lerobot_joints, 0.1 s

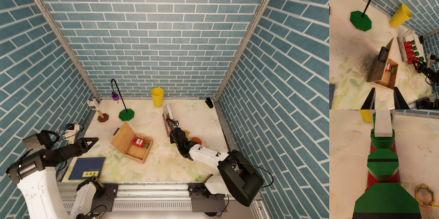R joints 36 82 32 11 21 15, 331 -139 88, 80 14 -59, 17 -98 1, 46. L joints 36 45 61 -78 49 9, 186 284 270, 70 -42 -57, -1 -81 58, 26. Camera -58 -60 801, 64 -1 -77, -1 -100 1
{"right_j1.pos": 36.3, "right_j2.pos": 81.6, "right_j3.pos": 31.6, "right_j4.pos": 10.9, "right_j5.pos": 21.1, "right_j6.pos": 15.2, "right_grip.pos": 48, "left_j1.pos": 36.5, "left_j2.pos": 44.8, "left_j3.pos": 61.1, "left_j4.pos": -78.0, "left_j5.pos": 49.1, "left_j6.pos": 8.9, "left_grip.pos": 28}

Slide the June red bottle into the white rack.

{"right_j1.pos": 33.4, "right_j2.pos": 87.5, "right_j3.pos": 36.1, "right_j4.pos": 14.4, "right_j5.pos": 18.0, "right_j6.pos": 12.4, "right_grip.pos": 36, "left_j1.pos": 36.5, "left_j2.pos": 44.8, "left_j3.pos": 61.1, "left_j4.pos": -78.0, "left_j5.pos": 49.1, "left_j6.pos": 8.9, "left_grip.pos": 27}
